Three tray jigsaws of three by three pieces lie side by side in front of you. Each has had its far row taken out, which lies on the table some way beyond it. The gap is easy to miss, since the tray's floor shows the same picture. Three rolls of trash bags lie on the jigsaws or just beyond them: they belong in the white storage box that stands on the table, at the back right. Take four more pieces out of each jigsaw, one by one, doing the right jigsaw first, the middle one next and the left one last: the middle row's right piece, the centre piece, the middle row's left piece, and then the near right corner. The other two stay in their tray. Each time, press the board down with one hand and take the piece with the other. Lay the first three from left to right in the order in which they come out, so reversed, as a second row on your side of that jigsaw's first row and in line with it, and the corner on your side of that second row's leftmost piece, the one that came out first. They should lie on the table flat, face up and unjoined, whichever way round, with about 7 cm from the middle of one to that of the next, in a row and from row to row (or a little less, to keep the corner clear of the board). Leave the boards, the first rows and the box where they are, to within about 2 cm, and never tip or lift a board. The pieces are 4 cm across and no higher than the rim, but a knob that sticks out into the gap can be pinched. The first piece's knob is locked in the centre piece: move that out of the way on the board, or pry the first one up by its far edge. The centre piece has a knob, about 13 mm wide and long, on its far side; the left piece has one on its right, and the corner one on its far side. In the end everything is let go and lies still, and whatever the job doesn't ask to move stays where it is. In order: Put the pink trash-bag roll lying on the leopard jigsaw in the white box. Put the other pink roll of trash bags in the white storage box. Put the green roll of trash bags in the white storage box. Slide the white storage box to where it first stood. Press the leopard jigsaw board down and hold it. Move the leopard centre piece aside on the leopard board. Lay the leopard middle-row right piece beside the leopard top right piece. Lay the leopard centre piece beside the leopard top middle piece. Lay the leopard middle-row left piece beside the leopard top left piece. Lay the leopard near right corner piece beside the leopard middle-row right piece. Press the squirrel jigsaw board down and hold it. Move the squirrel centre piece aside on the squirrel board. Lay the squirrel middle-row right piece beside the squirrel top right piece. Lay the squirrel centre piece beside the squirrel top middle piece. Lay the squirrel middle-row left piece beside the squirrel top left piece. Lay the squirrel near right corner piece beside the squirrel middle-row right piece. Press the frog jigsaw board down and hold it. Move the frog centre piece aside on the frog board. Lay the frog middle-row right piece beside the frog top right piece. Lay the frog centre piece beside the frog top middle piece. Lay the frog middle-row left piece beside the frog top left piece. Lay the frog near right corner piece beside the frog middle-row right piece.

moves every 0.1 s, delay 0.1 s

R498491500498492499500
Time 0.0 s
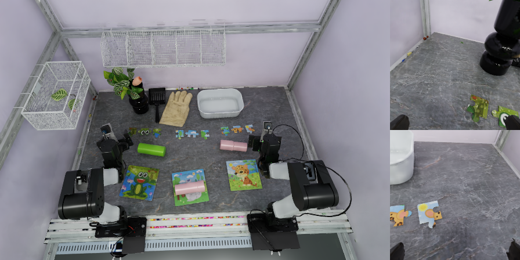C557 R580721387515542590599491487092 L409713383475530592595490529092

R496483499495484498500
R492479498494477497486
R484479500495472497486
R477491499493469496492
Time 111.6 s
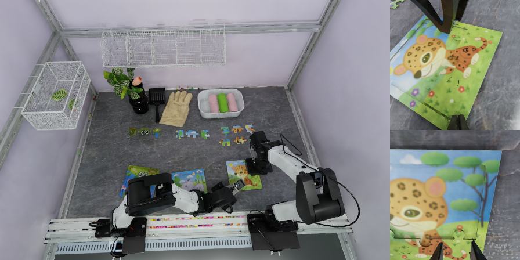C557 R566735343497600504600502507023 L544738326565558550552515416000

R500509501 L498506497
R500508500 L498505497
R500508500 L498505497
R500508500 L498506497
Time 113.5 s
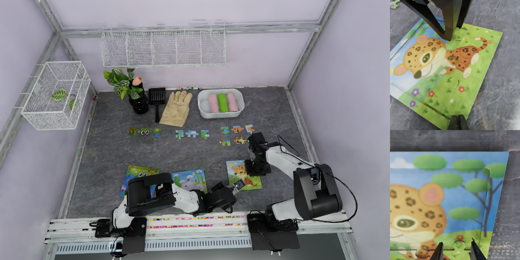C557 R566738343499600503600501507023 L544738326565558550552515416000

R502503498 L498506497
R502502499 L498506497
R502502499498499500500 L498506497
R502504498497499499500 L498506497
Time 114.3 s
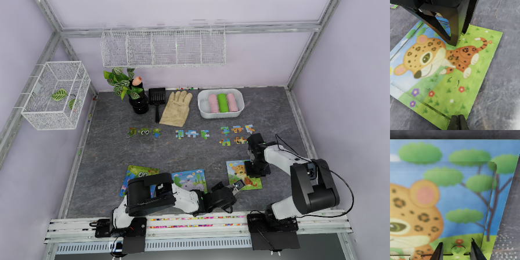C557 R566741342500600498600500507023 L544738326565558550552515416000

R502503498 L498506497
R502503498 L498506497
R502503498 L498506497
R502503498 L498506497
R502503498498499500485 L498505497
R502503498498499500485 L498506497
R503503498498500499492 L498506497
R503503498 L498506497
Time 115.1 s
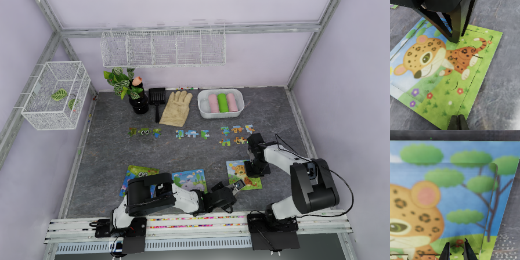C557 R566741342500600498600500507011 L544738326565558550552515416000

R503503498 L498506497
R503503498 L498506497
R502499499499500500500 L498506497
R502495500500500500500 L498506497
R502492500 L498506497
R502489501 L498506497
R502485501 L498506497
R501482501 L498506497
R501483502 L498506497
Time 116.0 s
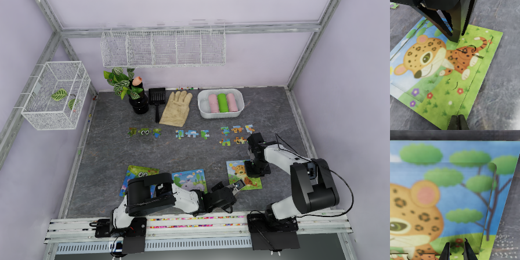C557 R567740342500600497600500507011 L544738326565558550552515416000

R501486503 L498506497
R500489504 L498506497
R500489505 L498506497
R500489506503499501500 L498505497
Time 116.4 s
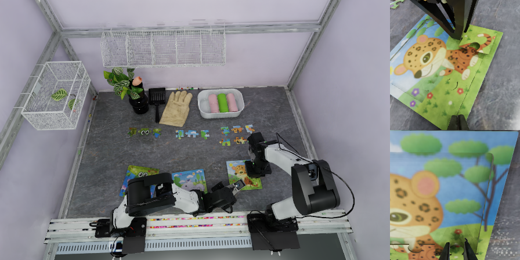C557 R567739341501600496600500507011 L544738326565558550552515416000

R500491506503499501500 L498506497499502502500
R500495504 L498506497
L498506497
L498506497
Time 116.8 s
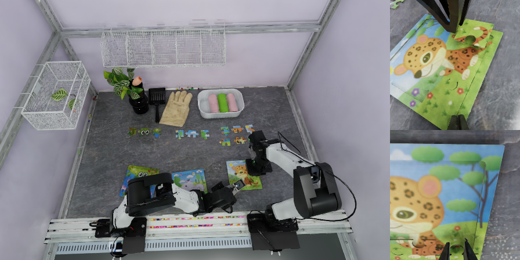C557 R567736342500600498600500507011 L544738326565558550552515416000

L498506497
L498506497499502502500
L498506497
R496497505 L498491497
R492494509 L498476497
R491494510 L498471497
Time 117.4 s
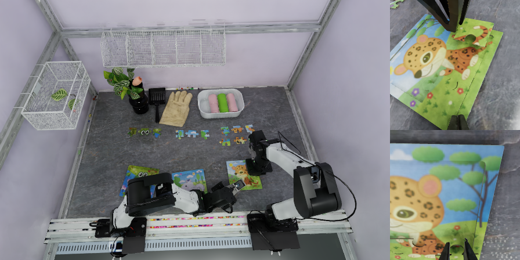C557 R567735343500600499600500508011 L544738326564559550551515416000

R485498516 L499457498496498500500
R478502520497501499500 L505443500494495496500
R474503525497502499500 L512427502493492491500
R481504516498502499500 L519429503496493486500
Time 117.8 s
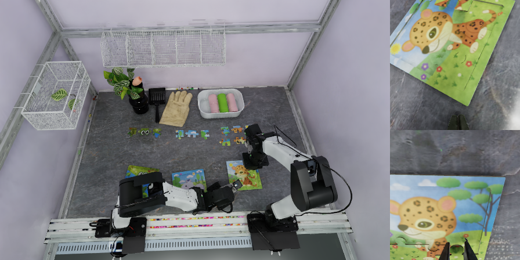C557 R561733351500600500600500509011 L537735325551572547552518416000

R481504518498503499500 L513441505496491486500
R479505521498503499500 L504455506495490488500
R475506527498502499500 L502458508494489488500
R473506528 L505453510494487485531
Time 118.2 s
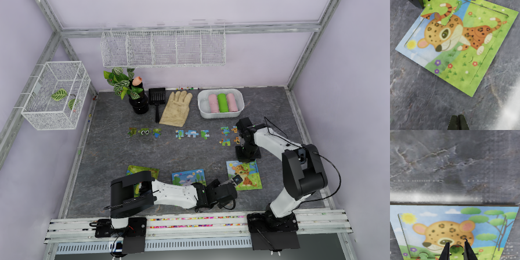C557 R555732358500600500600500508011 L534731324545576546557515419000

R472506528498503499500 L507450513494486483531
R473507526498503499500 L509451513495486483521
R473511525497503499500 L506454513494485484500
R474515524497502499500 L503456513493484484500
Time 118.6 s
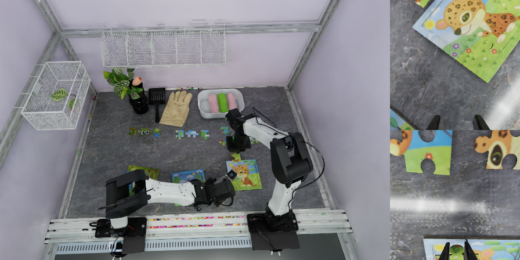C557 R546732370499600502600501508011 L528730326537581546567511426030

R481514515496502498500 L508457512495487484500
R486518508496502498500 L507457512494486484500
R490520503496502498500 L507459511492485484500
R493521501497502499500 L502459512491483484500
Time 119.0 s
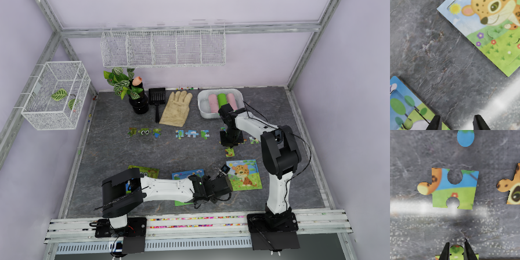C557 R541735377499600501600501507011 L521729328528585544577508436030

R494520499497501499500 L500460513490482485500
R495515497 L499462513490482485500
R496513497 L499463512490482486500
R496508496498501499513 L498465512490482487500
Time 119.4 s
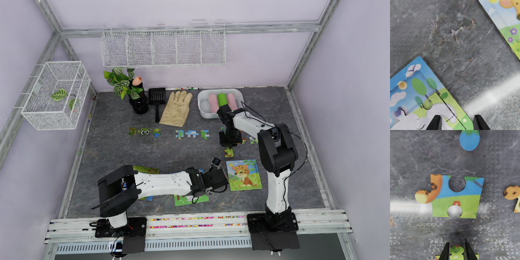C557 R540737377500600500600500506011 L513727330518591538587503451030

R496504496498501499513 L498466512490481487500
R496494496498501499509 L498467512491481487500
R495484497 L498468512491481487500
R497476490504494501500 L498469512491482487500
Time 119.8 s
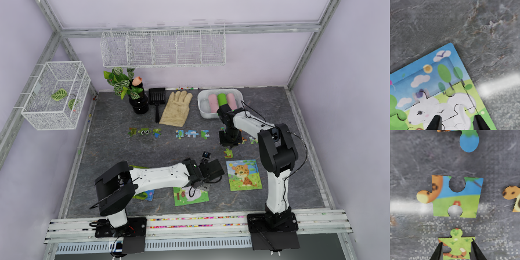C557 R540736378500600500600500506023 L505726332508595529595501469030

R500471482509488504500 L498469513491482487500
R504476468512484505500 L499470513493483487500
R504485462514483506500 L501470513494484488500
R501497468512484505500 L506471511496488487500
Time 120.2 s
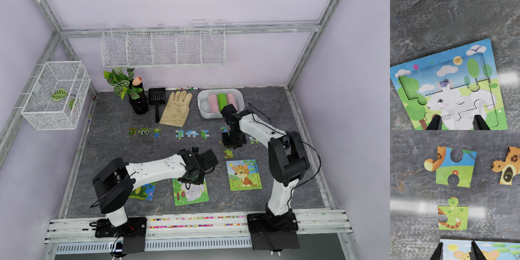C557 R542727370497600507599502515023 L496726334501598518599501488030

R497504468512483506478 L507474512496487487500
R494504469514483507478 L507478512496487488500
R493503474513485506492 L510478513498488488500
R489499474514484508500 L514489513497488489500
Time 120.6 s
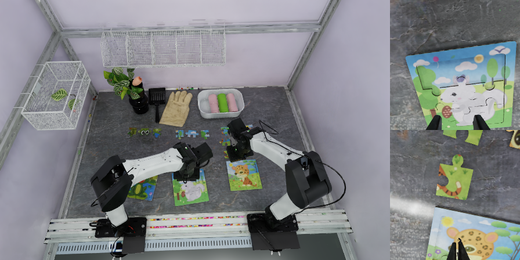C557 R545727357492598516595503530000 L491724335498600508600502502030

R486500473516483509500 L516502512496486490500
R488503476512486507500 L517504512497489491500
R485502473513484507500 L519512512500492490500
R481501474515483508500 L521517512503496488500
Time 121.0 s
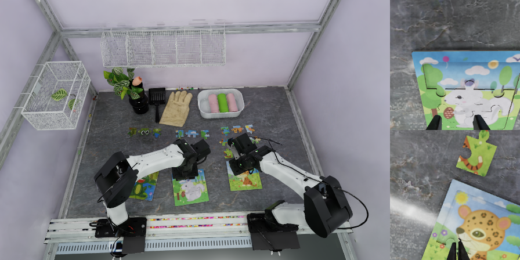C557 R544727348483595527590504544000 L489728335496600500599504513030

R484503477511486507500 L522513512505498488500
R482501477512486507500 L522511514506498488500
R477500477514485508500 L525507517507498487500
R471504468515482508500 L525501517507499487500
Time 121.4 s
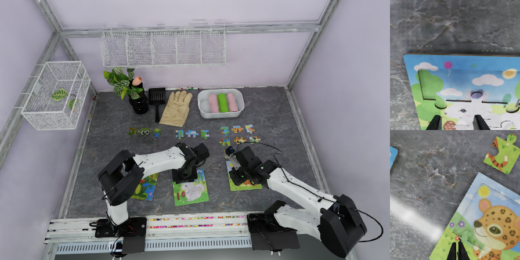C557 R540727339472590534581504558000 L488735334495600498599505514030

R469502468517482508500 L524498516506499488500
R477500483513490507500 L524493516506499488500
R475500487513492507500 L523492515506499488500
R471499487513492508500 L522492515506499489500
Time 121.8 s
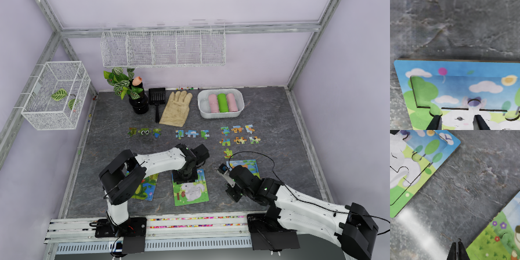C557 R533727327458583538566499575000 L489737334496600498599504515030

R473500487511493508500 L521492514506499489500
R470499488512493509500 L519492513506499490500
R466496490513493510500 L516492511505499492500
R466497490512493510500 L512492509504499493500
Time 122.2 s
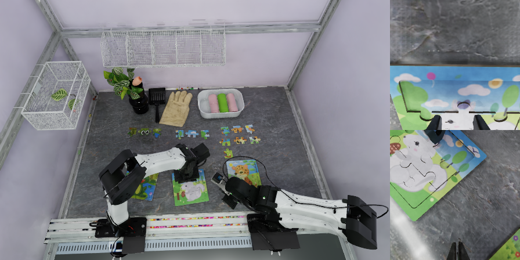C557 R525728321450577540556493583000 L492737336501600500599499515030

R468500492512493510500 L509492506503500495500
R471501495512494511500 L506492504502500497500
R472500495511493511500 L504493502
R474495497510494511500 L502495501
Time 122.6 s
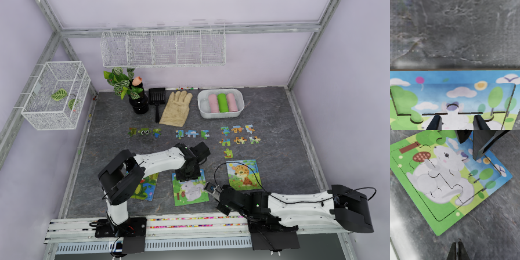C557 R517731317443571541546487588000 L494736338505600503599495516030

R478496499510493511500 L500498500
R482498498510492510500
R486502498509492509500 L498500499
R487500497509492509500 L498500499
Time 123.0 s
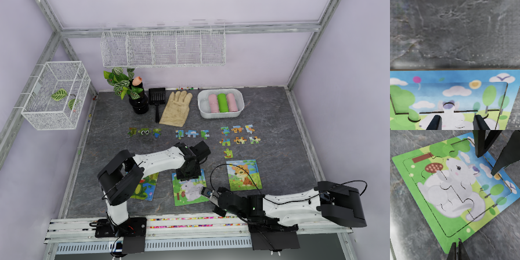C557 R513733316437565542540482590000 L495735339506600504599493516030

R486497497508492510500 L498500499
R488497497506494509500
R490498497504496508500
R492497496502497507500
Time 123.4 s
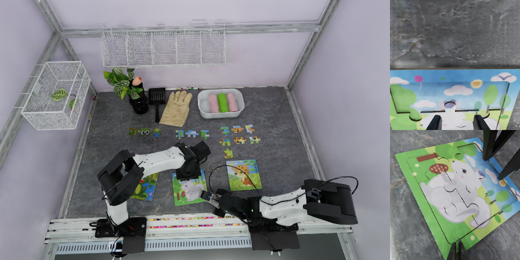C557 R511735316433561542536477590000 L494735338506600503599494516030

R494497496501498506500
R495496496500498506500
R497498496500498505500
R498500496500498504500
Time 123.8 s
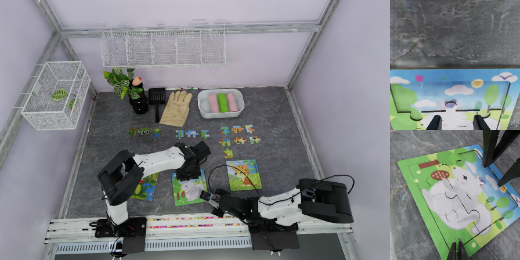C557 R510734316431558542536477590000 L494735338505600503599494516030

R499501496500498503500
R499500496
R497497497500499503500
R497497498
